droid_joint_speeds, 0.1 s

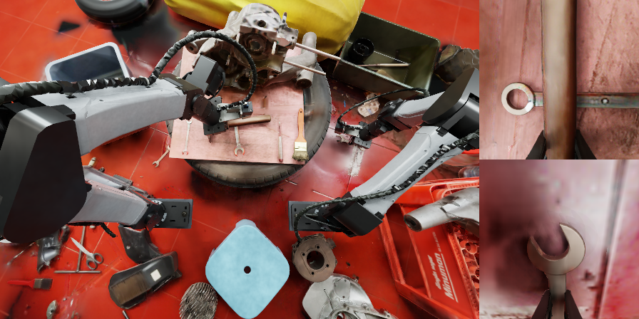R joints -38 151 81 -22 0 -105, 300 -486 16, -3 2 -100, 92 -39 -3, 13. L joints -28 100 53 -27 13 52, 283 54 235, 12 -33 -94, -99 -15 -8, 24. Camera 55 0 777, 20 1 -98, 2 -100 -1

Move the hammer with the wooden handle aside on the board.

[-0.01, -0.36, -0.16, -0.13, -0.05, 0.21, 1.00, 0.15, -0.06, 0.13, -0.21, 0.04, 0.15, 1.00]
